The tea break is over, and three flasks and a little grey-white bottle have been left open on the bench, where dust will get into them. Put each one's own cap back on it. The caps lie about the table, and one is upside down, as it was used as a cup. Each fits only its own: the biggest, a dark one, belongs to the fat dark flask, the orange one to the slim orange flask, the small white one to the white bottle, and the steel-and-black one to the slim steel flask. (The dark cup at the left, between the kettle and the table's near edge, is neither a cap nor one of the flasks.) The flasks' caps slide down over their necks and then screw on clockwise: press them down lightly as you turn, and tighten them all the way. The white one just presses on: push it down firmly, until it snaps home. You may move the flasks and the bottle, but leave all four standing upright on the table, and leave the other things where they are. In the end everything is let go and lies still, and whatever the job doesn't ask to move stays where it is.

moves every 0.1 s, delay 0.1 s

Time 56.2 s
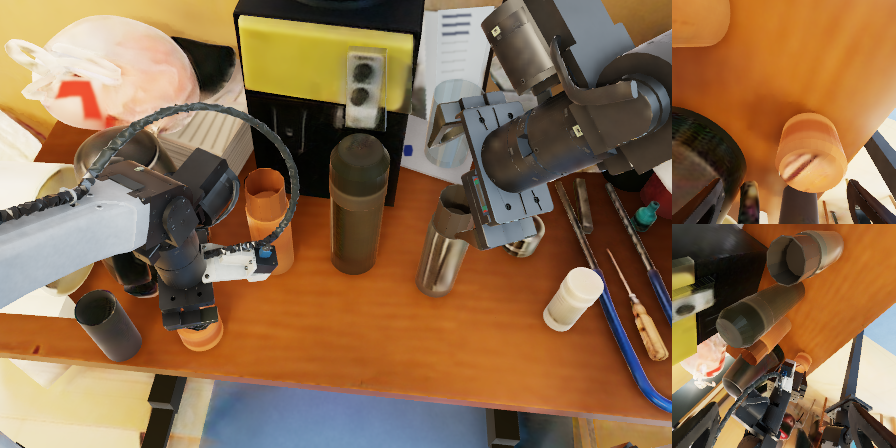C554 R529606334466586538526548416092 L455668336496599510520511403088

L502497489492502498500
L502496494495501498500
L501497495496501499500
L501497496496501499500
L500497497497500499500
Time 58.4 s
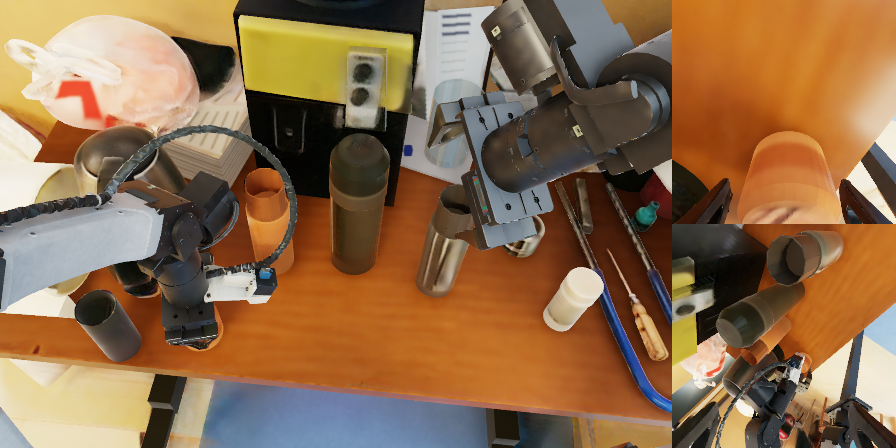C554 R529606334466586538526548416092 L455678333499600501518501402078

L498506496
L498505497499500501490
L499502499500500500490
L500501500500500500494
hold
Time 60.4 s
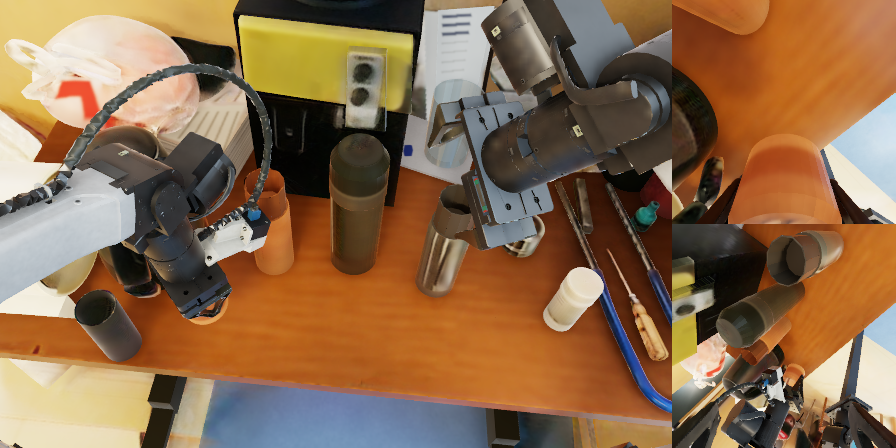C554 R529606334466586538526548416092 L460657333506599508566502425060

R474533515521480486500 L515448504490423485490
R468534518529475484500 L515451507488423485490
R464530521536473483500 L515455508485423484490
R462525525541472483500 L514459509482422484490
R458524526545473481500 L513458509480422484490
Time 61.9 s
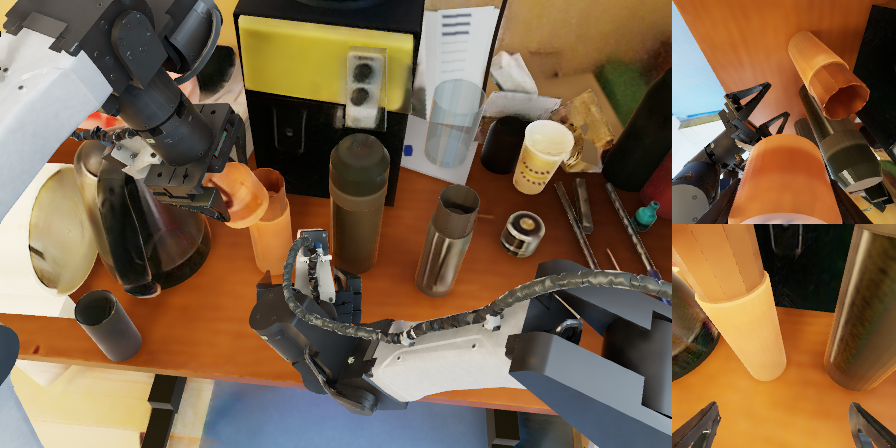C554 R490666345482540590598509516092 L474620344534594508525483595060

R479503517528501499500 L499495500
R481496517527501503500 L499495500
R482489517526500507500 L500497500
R488483514522500509500 L500498500
R494480511518501509500
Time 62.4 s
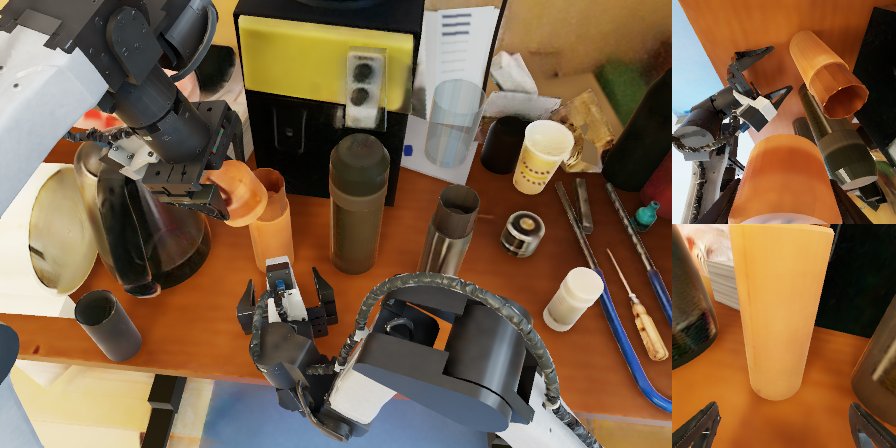C554 R482677351481516597598494520092 L473619344535593508522483596060

R499478507513501508500
R501481506509502507500
R503487503505501505500
R503493502503501503500
R503497502502501502500
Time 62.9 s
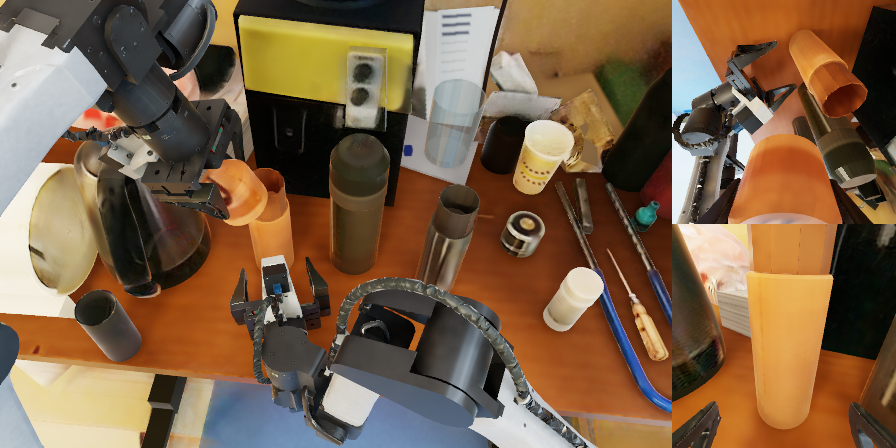C554 R480672353481503598598498519092 L473618344535593508522483596060

R503498502
R503500502
R502501501
hold
hold
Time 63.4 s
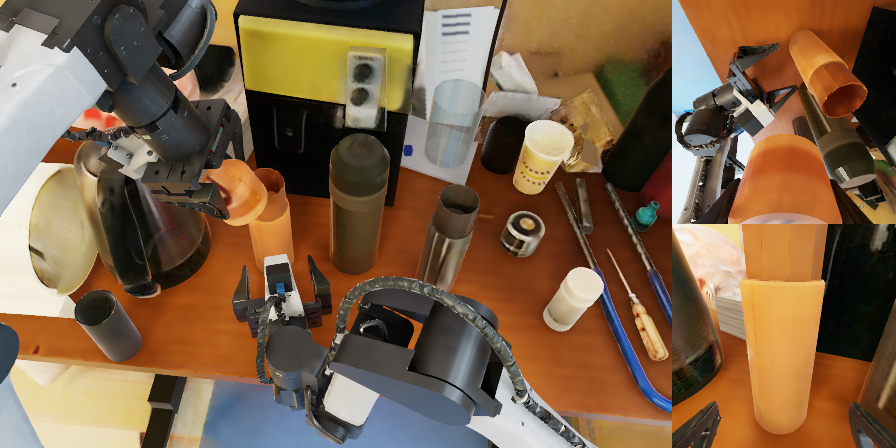C554 R481671353482501598598499519092 L473618344535593508522483596060

hold
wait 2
R498504507
R496507514
R494507523
R493507529
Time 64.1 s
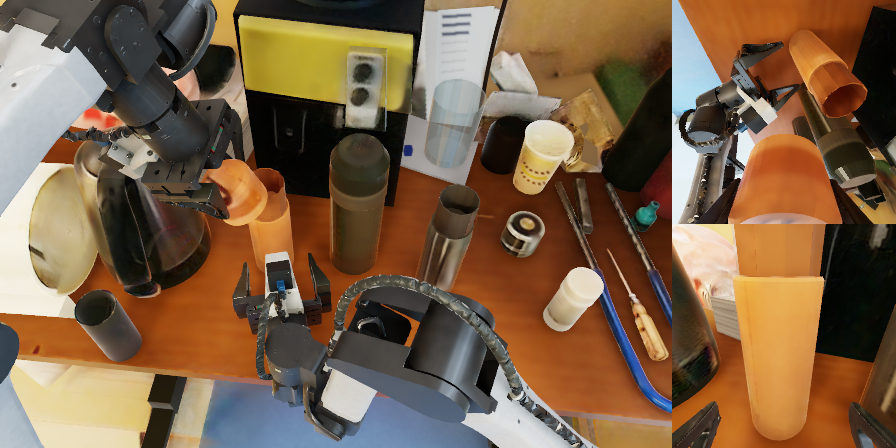C554 R481672356483500599599500517092 L473618344535593508522483596060

R491505528
R490505525499497498500
R491505516498496497500
R491505509498496497500
R493505504498497497488
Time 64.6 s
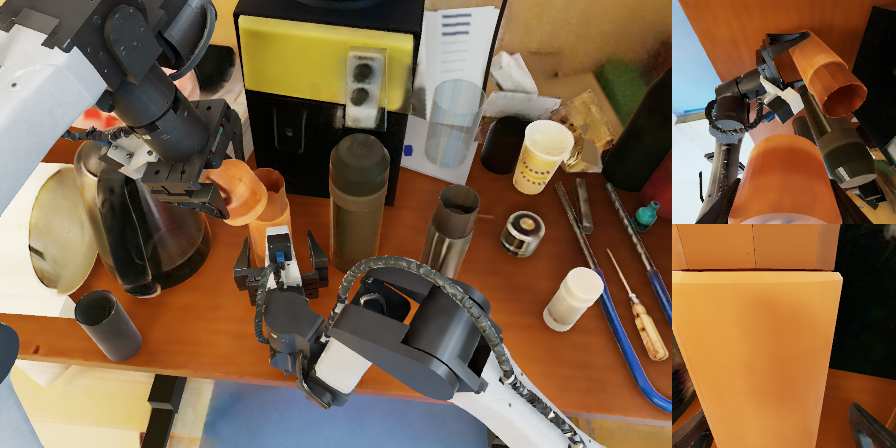C554 R480673366485500599599501515092 L473618344535593508522483596060

R493504501499497498488
R494504500499497498493
R495504500499498498500
R496503500
R496502500
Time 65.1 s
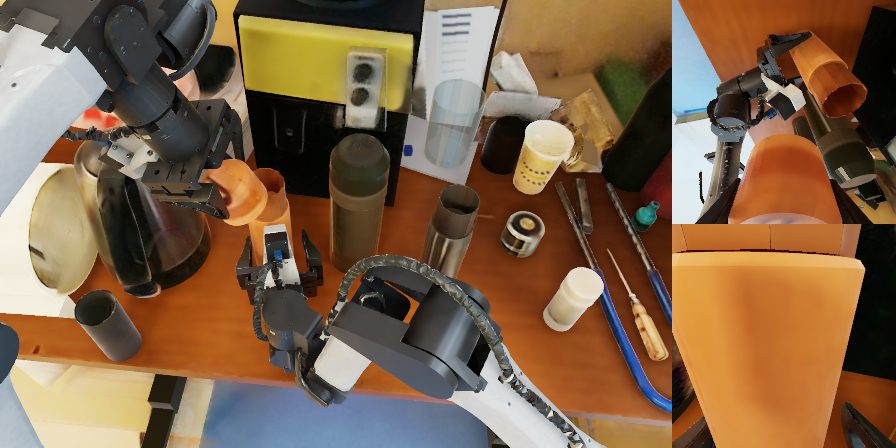C554 R479673367484500599599500516081 L473618344535593508522483596060

R497502500499498499487
R497502500499498499487
R498501500499499500493
hold
hold
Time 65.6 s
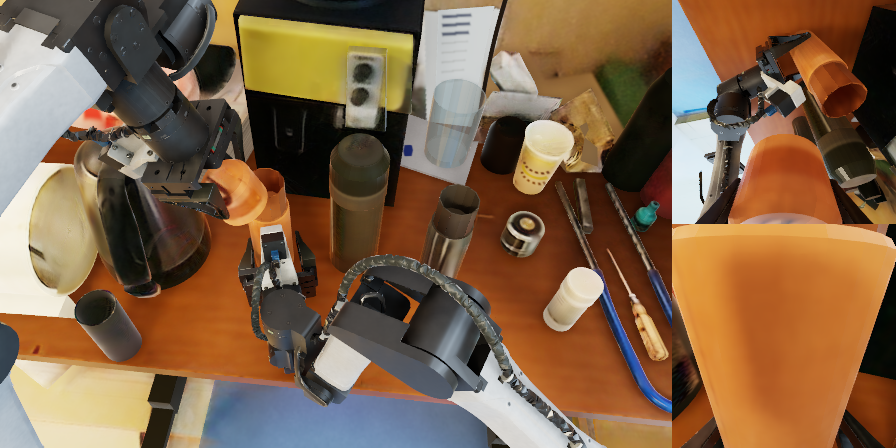C554 R478674367482502598598498518069 L473618344535593508522483596060

R500498500
R500497500501500501460
R500497500501500501460
R501498500501501501460
R501497501501501501460
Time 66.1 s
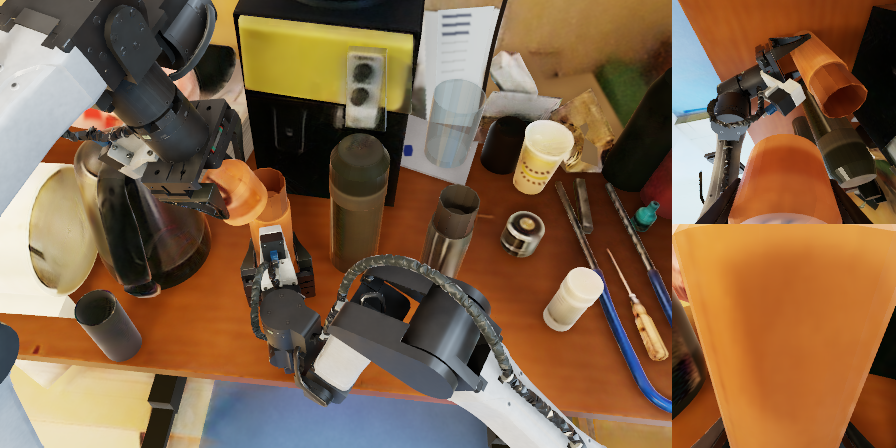C554 R478675367481502598598498519061 L473618344535593508522483596060

R501497501501501501460
R504488498501500499490
R507479495502499496490
R514473485503496489490
R519468476504493482490
R520469467505488479490
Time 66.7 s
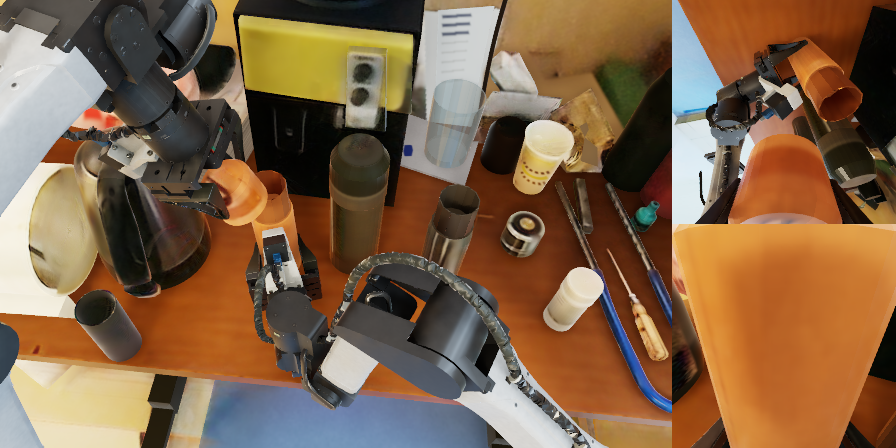C554 R482674364480505598597490521061 L473618344535593508522483596060

R518470462506485478490
R512472466507486484490
R505473471508487490490
R497473481508490497490
R495473488507493502490
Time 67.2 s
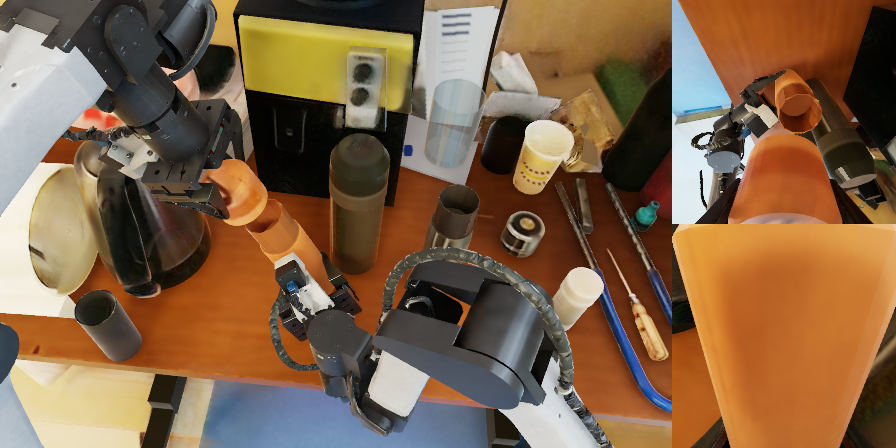C554 R491673353469512594587462533061 L473618344535593508522483596060

R494474493506496504490
R495474494505497506490
R495474495505498507490
R495474495505498507490
R495475496505498507490
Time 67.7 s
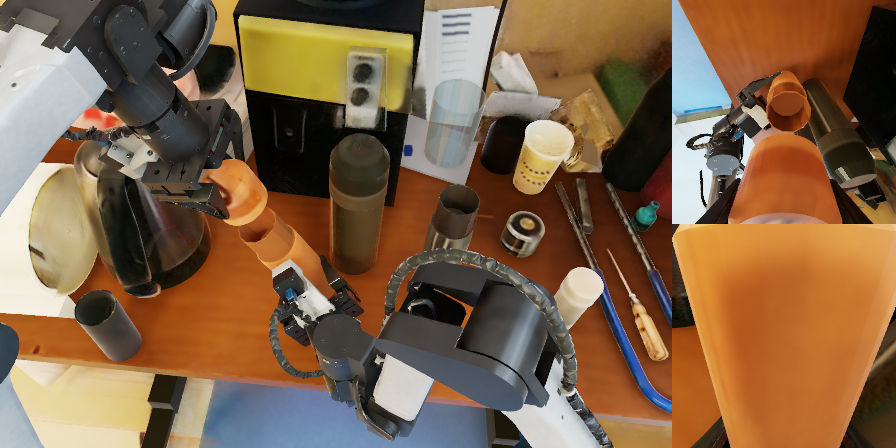C554 R491672352466511593584459535061 L473618344535593508522483596060

R497480498504499506490
R499488499502500504490
R501497500
R501502500
R501503500
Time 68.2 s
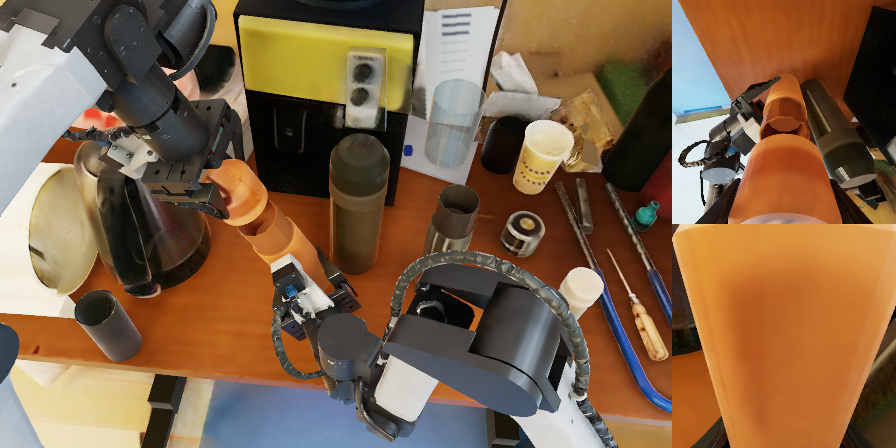C554 R489665351464505593586463535061 L473618344535593508522483596060

R500503500
R501503500
R501503500
R501503500
R500503500
R501503500
R501503500
R501503500 L504507500
R500502500 L507514501501499501490
R500502500 L510521500
R500502500 L511521500
L511515500503499500490
L509511501504499499490
L508510500504499499490
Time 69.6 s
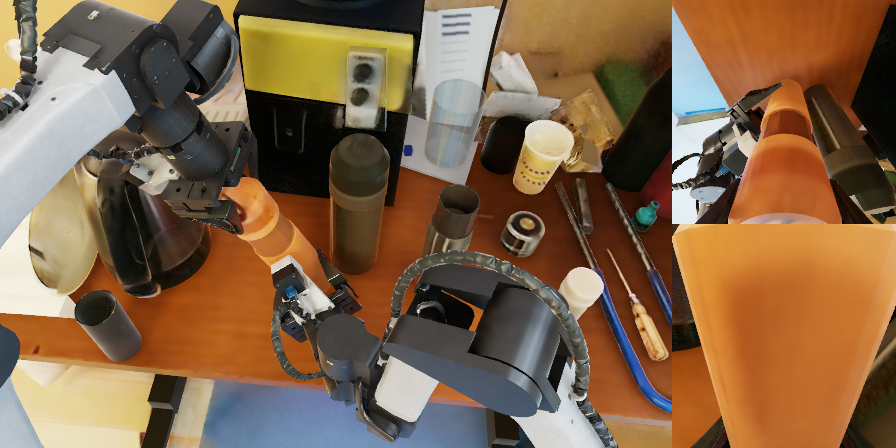C554 R490666351465506593586462535061 L476628345533594506522486596060

L507509499504499499490
L506506499503499499490
L505504499503499499490
L503500498503499499490
L502498497
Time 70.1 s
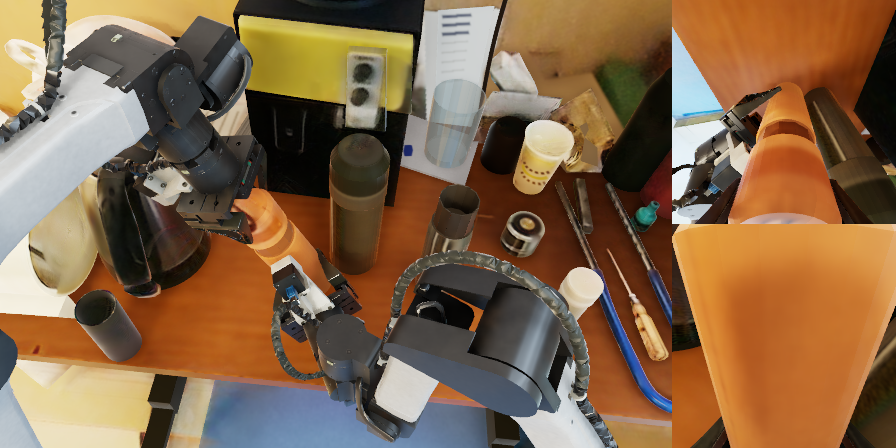C554 R490666351465506593586462535061 L478633345533594507522485596060

L501496497
L501495497
L501495497
L501495497
L501495497
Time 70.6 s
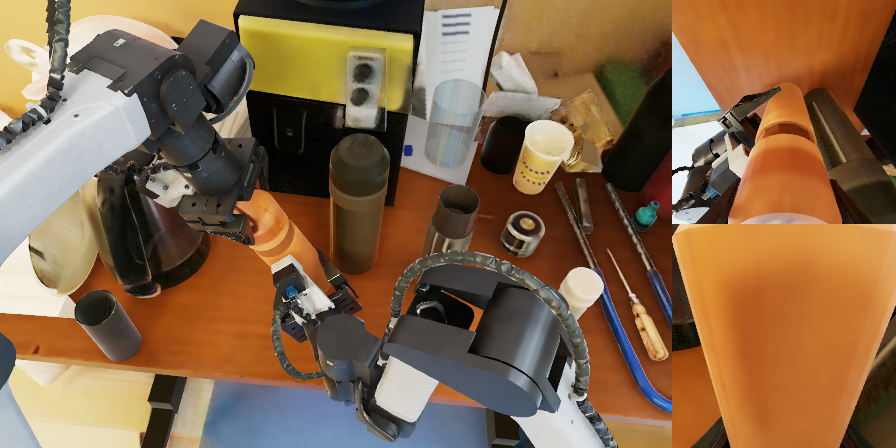C554 R490666351465506593586463535061 L479633345533594508522484596060

L501496497
L501499498
hold
hold
hold
L500501499499500500518
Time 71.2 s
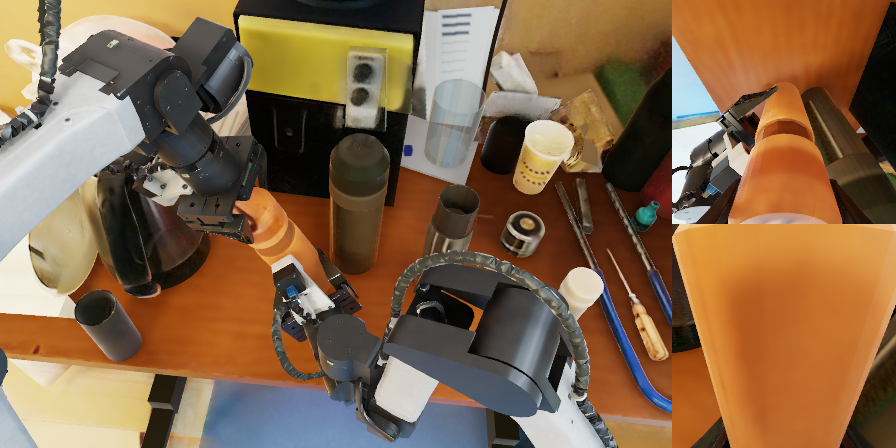C554 R490666351465506593586463535061 L478632345533594510521482596060

L500501499499500500518
L500501499499500500516
hold
hold
hold
